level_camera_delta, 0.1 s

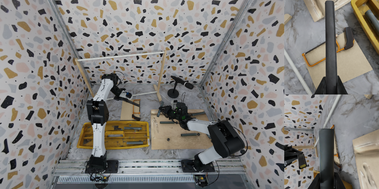R 155 764 489, -68 40 62, 42 90 -12, 18. L -111 738 551, 54 84 -8, -43 20 -88, 14. Camera 894, 1 77 64, 100 -1 0

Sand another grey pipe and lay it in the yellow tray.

R501453532523529512482 L510500497500503500486
